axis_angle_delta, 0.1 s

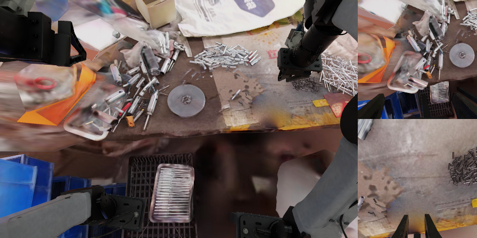R 430 -253 77, 6 0 -100, -4 -100 0, 23. L 276 274 301, 48 0 -88, -1 -100 -1, 92. Camera 53 1 545, 40 10 -91, 12 -99 -6

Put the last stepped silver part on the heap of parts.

right position: -1.3 6.8 -0.4; rotation: 0.06 0.13 -0.99 20.6; gripper: 2.3
left position: 0.0 0.0 0.0; rotation: 0.39 -0.70 -0.60 0.1
